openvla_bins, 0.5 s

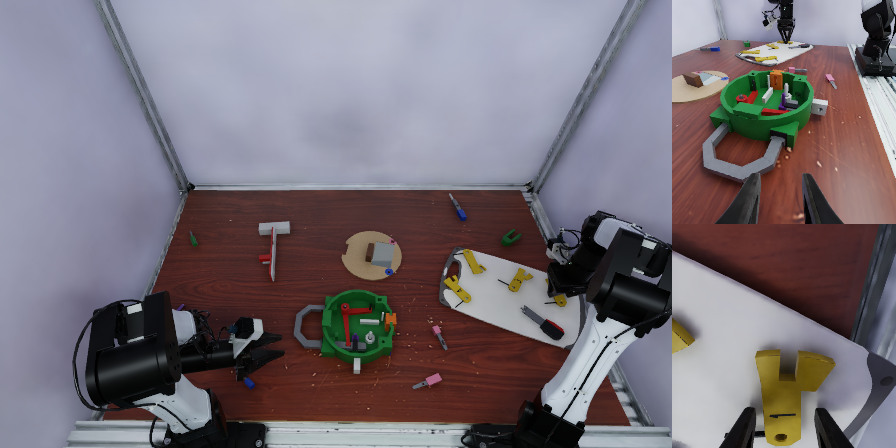R 569 174 949, 2 66 75, 100 -2 -1, 39. L -127 264 809, 95 -3 32, 25 72 -65, 32. Camera 862, -2 -66 -75

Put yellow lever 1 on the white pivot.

128 127 127 128 128 127 0 128 128 128 128 128 128 84
